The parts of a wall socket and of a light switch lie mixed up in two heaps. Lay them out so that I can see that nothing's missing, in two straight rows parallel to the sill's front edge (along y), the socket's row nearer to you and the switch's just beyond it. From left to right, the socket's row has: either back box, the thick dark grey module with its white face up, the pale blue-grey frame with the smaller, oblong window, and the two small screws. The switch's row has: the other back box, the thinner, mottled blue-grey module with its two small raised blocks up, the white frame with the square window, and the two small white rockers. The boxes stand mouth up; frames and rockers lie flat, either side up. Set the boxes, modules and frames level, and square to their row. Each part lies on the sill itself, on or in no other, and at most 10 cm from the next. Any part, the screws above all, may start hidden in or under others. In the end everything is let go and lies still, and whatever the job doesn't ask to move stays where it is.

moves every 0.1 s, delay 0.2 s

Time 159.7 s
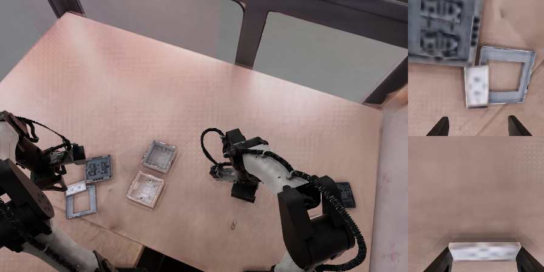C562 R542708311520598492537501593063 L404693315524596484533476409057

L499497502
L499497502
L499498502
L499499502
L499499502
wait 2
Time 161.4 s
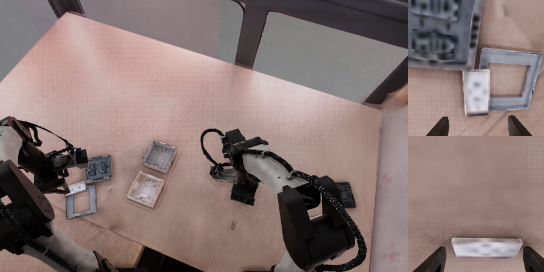C562 R542706310520597490537502593077 L405698314523596485533478408057

R536455489506530505500 L506519504503499499500
R559469477507543507488 L505517503503498498500
R569482471506549508488 L507516501502498498500
R568491469506549509479 L507514501502498498500
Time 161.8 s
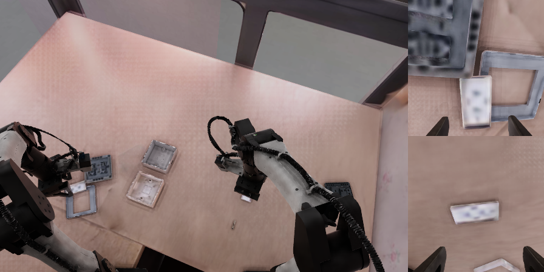C562 R550692311514599497556494582072 L406702313523596486533478408057

R565493474507547510485 L506512502502499498500
R560501481509542508479 L505509503502499498500
R554508487510536506486 L505508503502499498500
R531517494507522504493 L505508503502498498500
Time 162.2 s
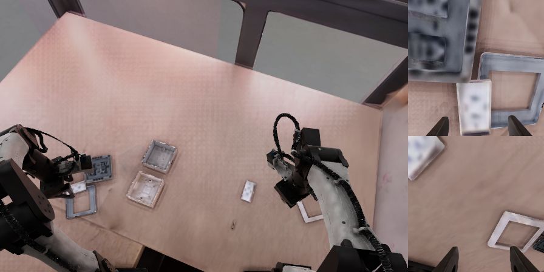C562 R574690300507600498591494541045 L406703313523596485533478408057

R515520500505511503500 L505508503502498498500
R503513505504504502500 L505507503
R500507505503502502500 L503505503
R500502506503502502500 L502503502500499499461
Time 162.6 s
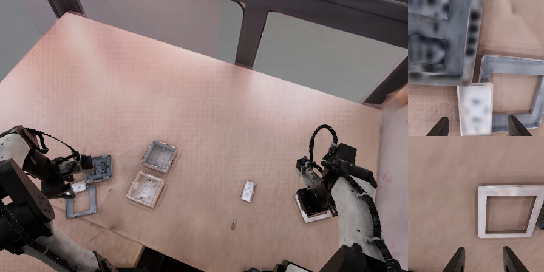C562 R582695296504600499597496524038 L407704313524596487533479408057

R501502506502502502500 L502502501500499499461
R501502505502502502500 L501502499499500499479
R501502505 L501502499499500499487
R501502505 L502496498498500499487
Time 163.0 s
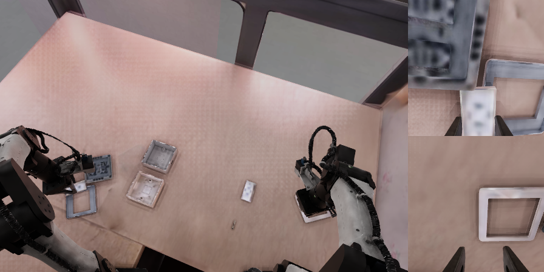C562 R581695296504600500597496524038 L407705314525596488534480408032

R501502504 L502490497498500499487
R501501503 L502479497
R501501501 L502468496
L501460497
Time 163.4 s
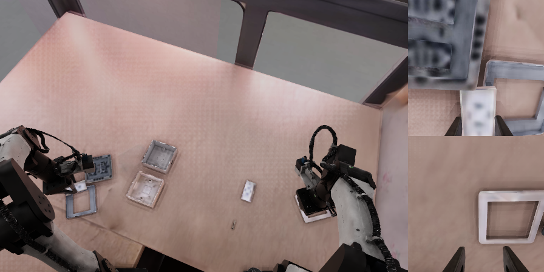C562 R582696297503600501597497523038 L407704314525596488534480408032

L501455497
L502461496
L503468495
L503478494
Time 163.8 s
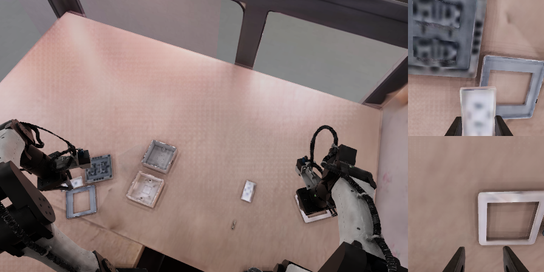C562 R582696297502600501597497522038 L406696315524596489534481408032

L503483494
L502485495
L502486496
L501487497
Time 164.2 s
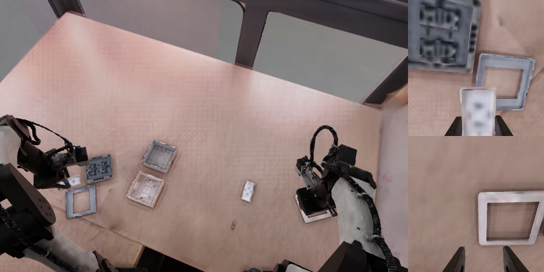C562 R582696297502600501597497522038 L407693315525596487534479408032

L501487497
L501489497
L501492497
L501495498
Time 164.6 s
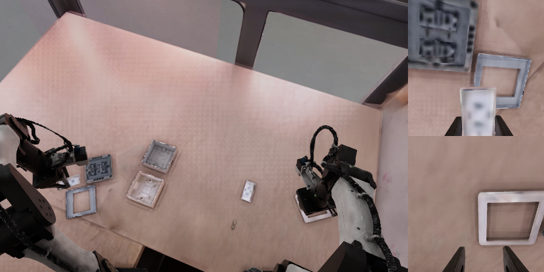C562 R582696297502600501597497522038 L407691314526596487534478408032

hold
hold
hold
hold
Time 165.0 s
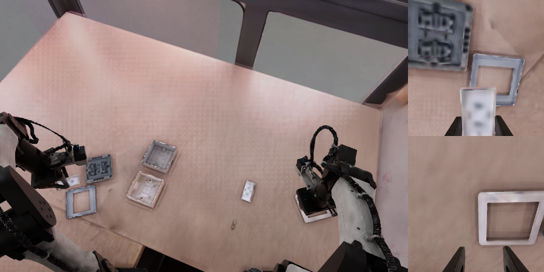C562 R582696297502600501597497522038 L408690314526596486534478408032

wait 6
R502508503
R504517506501500498500
R504523505
R503526502500500499500
R501524498
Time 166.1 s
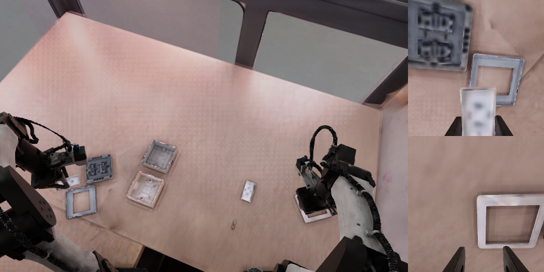C562 R582698299503600502597497522038 L408690314526596486534478408032

R501522497
R500519496
R500518495
R499516494498500500500
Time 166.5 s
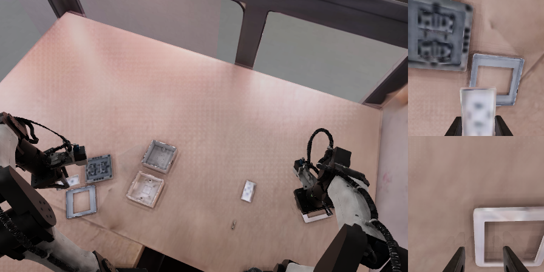C562 R583704299502600502597497522038 L408690314526596486534478408032

R498515493
R498511493
R498509493
R499507494
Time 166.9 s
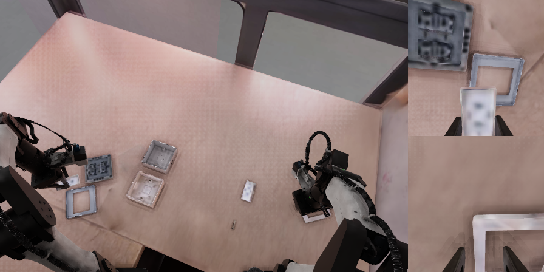C562 R582707298502600501597498522038 L408690314526596486534478408032

R499507493
R498507493
R498507493
R498505494
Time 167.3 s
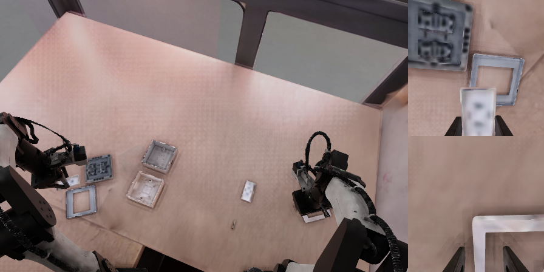C562 R583707298502600501598498522038 L408690314526596486534478408032

R499503497
R499503497499500500462
R499503497499500500462
R500502497499500499484
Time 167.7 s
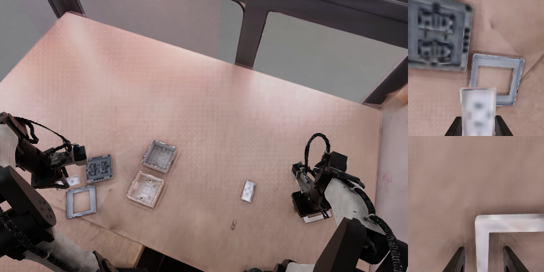C562 R582708297501600501598499522016 L408690314526596486534478408032

R501502497498500499491
R500497495498500499491
R500492494497500499491
R500480495
R500469495
R501460497
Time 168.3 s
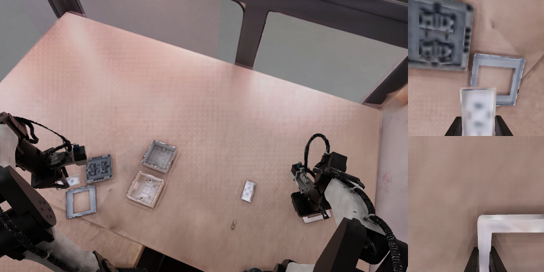C562 R581708297500600500598500522010 L407690314526596487534478408032

R502454501
R502460501501500499491
R500468499501500499491
R499478497
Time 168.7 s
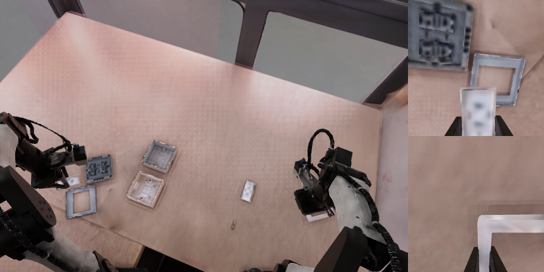C562 R582699298501600500598499522010 L407690314526596487534478408032

R500482498
R501483500
R501484501
R502484502
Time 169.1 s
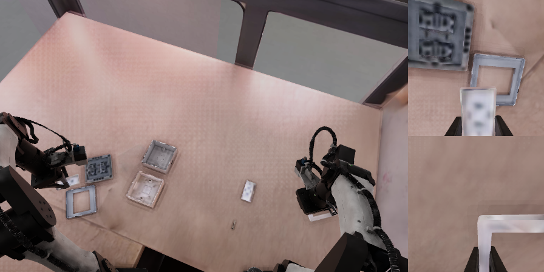C562 R581698296500600498598500522010 L407690314526596487534478408032

R502484503
R502486502
R501492500
R500497498
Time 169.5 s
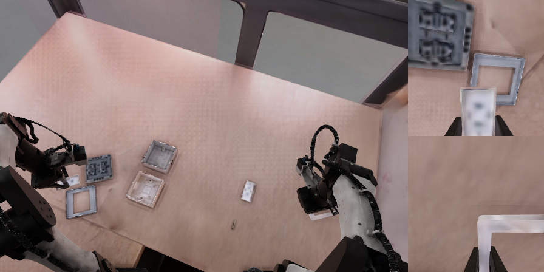C562 R582694297501600501598498522010 L407690314525596487534478408032

hold
hold
hold
hold
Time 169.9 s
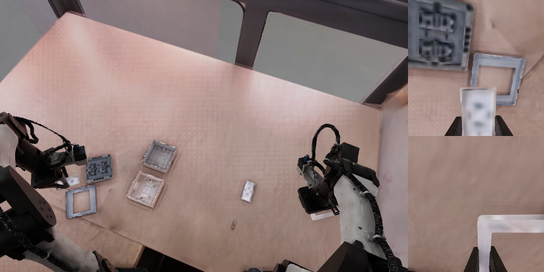C562 R582694297501600500598499522010 L407690314525596487534478408032

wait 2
R488501506500505500491
R475501510500510500491
R451501518500516500491
R434501523500521501491
R426501526500525501491
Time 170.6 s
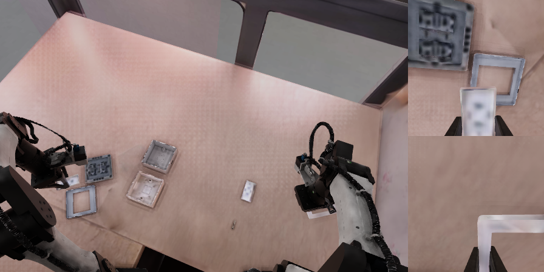C562 R573693301502600500599498517010 L407690314525596487534478408032

R425503525499529502491
R425506523497531502491
R425506522497531502491
R424506522497533502490
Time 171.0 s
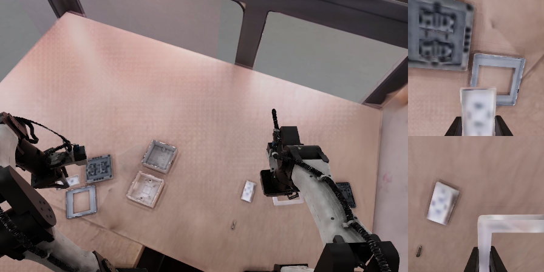C562 R548692311502600502600498499010 L407690314525596487534478408032

R424506521497535502491
R426511522498532503491
R428517522498528503490
R450530514498518503491
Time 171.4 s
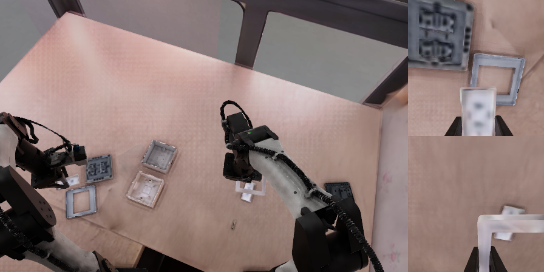C562 R523692321501600504597500474010 L407690314525596487534478408032

R469540508498510502491
R487540500497505501490
R493539496496502501491
R498536492495501500491
